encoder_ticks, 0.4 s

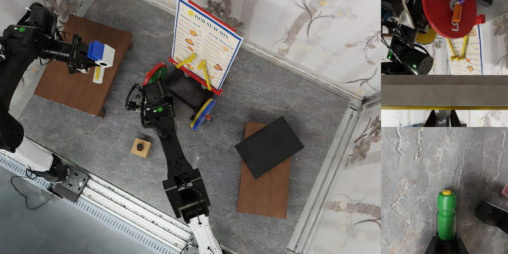R joints 48 139 114 -43 5 -63, 380 93 18, 29 19 -94, 89 30 34, 20. L joints 19 104 87 -65 72 -100, 383 277 244, 34 -88 -33, 93 37 -2, 14. Camera 203 -118 1022, 16 9 -98, 46 -89 -1
2590,3634,3348,1556,2107,1333,20,2269,3236,3042,1310,2866,912,14

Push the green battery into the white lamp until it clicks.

2629,3568,3279,1513,2115,1486,0,2269,3236,3042,1310,2866,912,0
